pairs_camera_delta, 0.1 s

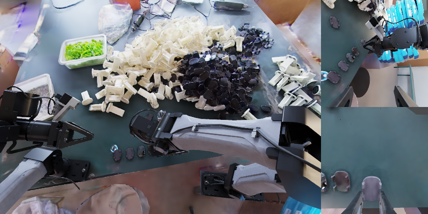R 21 149 595, 3 33 94, 99 -14 2, 27. L -215 86 474, 93 16 32, 34 -9 -94, 62. Camera 632, -4 -48 -87

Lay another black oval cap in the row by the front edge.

R: position x=-11 y=+4 z=+4 rotation rx=+0.8 ry=-2.2 rz=+0.1 grip=-10 | L: position x=+0 y=+0 z=+0 rotation rx=-0.1 ry=-0.1 rz=+0.0 grip=+1
